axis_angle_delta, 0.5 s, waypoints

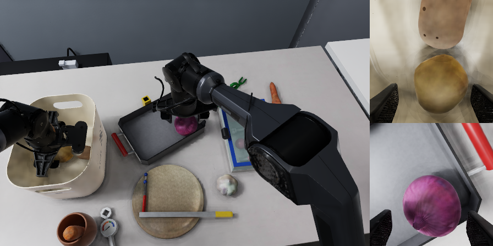R 431 -82 73, 16 -2 -99, -13 -99 0, 74. L 393 273 44, 22 15 -96, -97 12 -20, 73. Camera 60 -30 639, 53 -7 -85, -14 -99 0

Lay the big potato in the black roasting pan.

right position: 0.1 0.0 1.0; rotation: 0.31 -0.73 0.61 1.0; gripper: 7.4
left position: 0.0 -0.1 -1.6; rotation: 0.30 0.04 0.95 0.6; gripper: 7.2
